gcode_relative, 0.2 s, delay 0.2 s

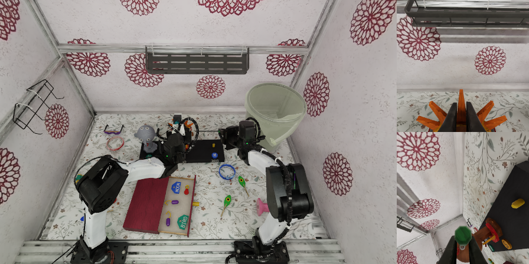R 467 -176 164, 76 49 -43, -49 0 -87, 15. L 467 12 232, 100 -1 1, -1 -100 -1, 10. Camera -134 -58 887, 64 -1 -77, -1 -100 1

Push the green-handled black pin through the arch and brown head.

T1 G91 G1 X0.0 Y0.0 Z0.0 A0.0 B0.0 C0.0 S0.0
T2 G91 G1 X-0.8 Y0.4 Z1.6 A0.0 B0.0 C0.0 S0.0
